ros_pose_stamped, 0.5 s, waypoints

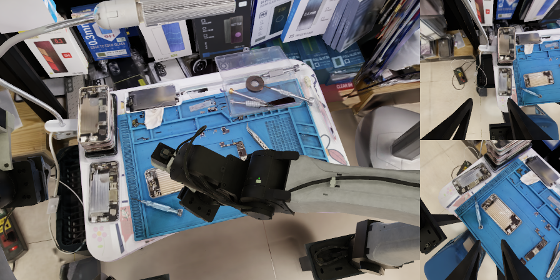R 180 70 117, 31 41 -86, 77 -63 -3, 35. L 233 330 214, 49 -5 -87, -9 -100 1, 60. Camera 8 65 780, 36 -7 -93, -20 -98 0
right_pose: {position: {x: 0.1804, y: 0.0699, z: 0.1171}, orientation: {x: -0.872, y: -0.410, z: -0.234, w: 0.125}}
right_gripper: {position: 0.0352}
left_pose: {position: {x: 0.2330, y: 0.3301, z: 0.2139}, orientation: {x: 0.966, y: -0.041, z: 0.256, w: 0.016}}
left_gripper: {position: 0.0597}

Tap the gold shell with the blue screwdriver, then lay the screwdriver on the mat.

right_pose: {position: {x: 0.1954, y: -0.0042, z: 0.1453}, orientation: {x: -0.930, y: -0.266, z: -0.243, w: 0.070}}
right_gripper: {position: 0.0470}
left_pose: {position: {x: 0.2332, y: 0.3298, z: 0.2134}, orientation: {x: 0.966, y: -0.047, z: 0.255, w: 0.018}}
left_gripper: {position: 0.0598}
